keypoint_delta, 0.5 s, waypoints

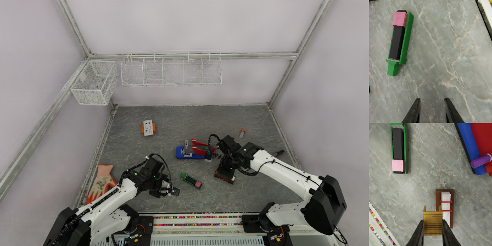R 166 770 324, -24 96 12, 43 0 90, 24. L -85 829 266, 49 86 12, -31 30 -90, 31. Camera 881, -1 78 63, 100 1 0

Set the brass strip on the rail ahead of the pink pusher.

R384527493506497530489497486 L500500500499501496501499504
